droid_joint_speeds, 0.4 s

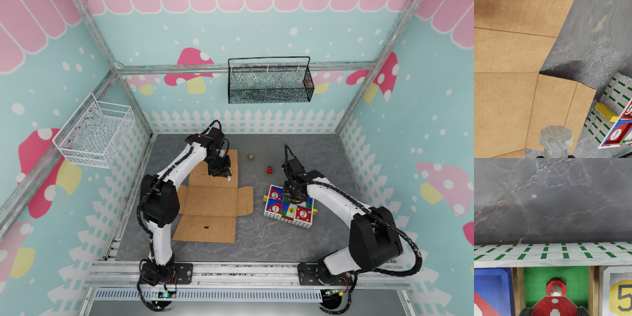R joints 22 89 60 -47 10 39, 304 -213 76, 28 -8 -96, -30 -95 -1, 29. L joints -23 117 106 -69 24 -34, 369 74 135, -1 -43 -90, 15 -89 43, 13. Camera -89 23 881, 59 1 -80, 1 -100 -1

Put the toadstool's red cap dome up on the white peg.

[0.01, 0.05, -0.10, 0.19, 0.01, 0.00, 0.75, 0.00, 0.00, 0.00, 0.00, 0.00, 0.00, 0.94]
